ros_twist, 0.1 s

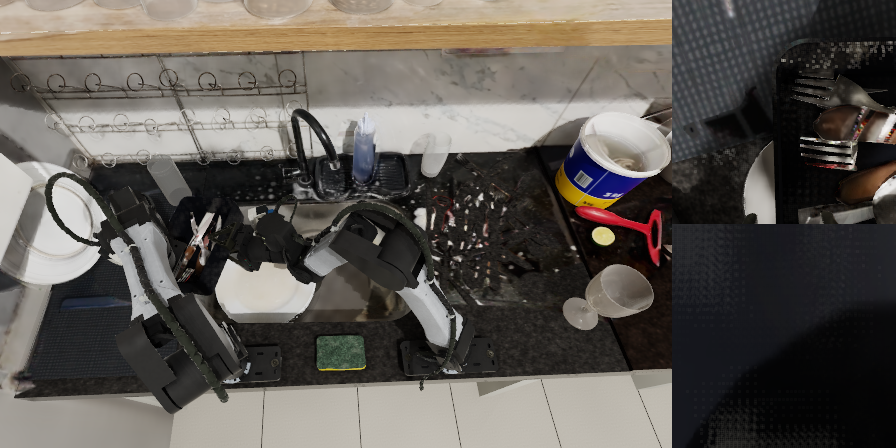R 253 268 90, 25 93 -26, -11 -24 -96, 69. L 164 359 127, 6 20 -98, 97 -26 1, 29. Camera -163 16 872, 51 -2 -86, -4 -100 0

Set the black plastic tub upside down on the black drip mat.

right_twist: {linear: {x: -0.005, y: -0.011, z: -0.002}, angular: {x: 0.00, y: 0.00, z: 0.00}}
right_gripper: {position: 0.028}
left_twist: {linear: {x: 0.016, y: 0.028, z: 0.161}, angular: {x: 0.04, y: -0.06, z: -0.02}}
left_gripper: {position: 0.030}
